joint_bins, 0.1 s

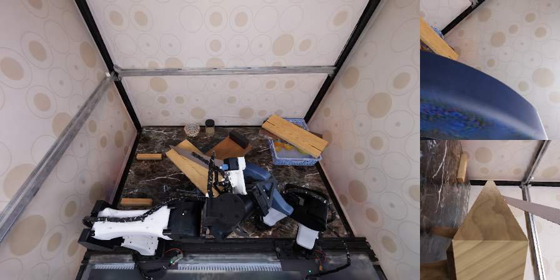R joints 59 105 24 82 8 -91, 236 48 139, 63 78 0, -1 1 100, 19. L joints -93 75 85 -16 -40 -58, 92 -81 459, 61 -78 -9, -41 -41 81, 28. Camera -121 74 891, 65 0 -76, -1 -100 -1

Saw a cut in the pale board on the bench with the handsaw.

128 128 128 128 128 128 0 128 128 128 127 128 128 0
